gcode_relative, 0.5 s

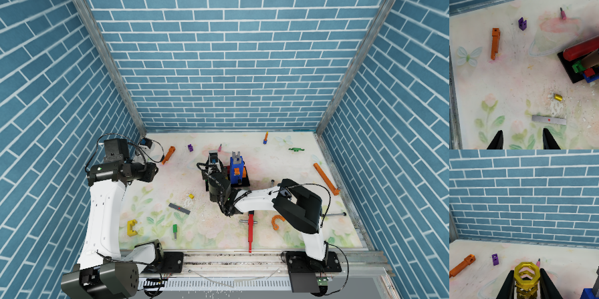R 358 89 234, 99 13 2, 13 -99 -1, 22. L 279 323 262, 60 -14 -79, -24 -97 -1, 37. Camera -123 35 861, 64 0 -77, 0 -100 -1

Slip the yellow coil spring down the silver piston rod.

T1 G91 G1 X-0.3 Y0.4 Z1.1 A0.5 B-0.2 C-0.1 S15.0
T2 G91 G1 X0.0 Y0.0 Z0.0 A0.0 B0.0 C0.0 S37.8
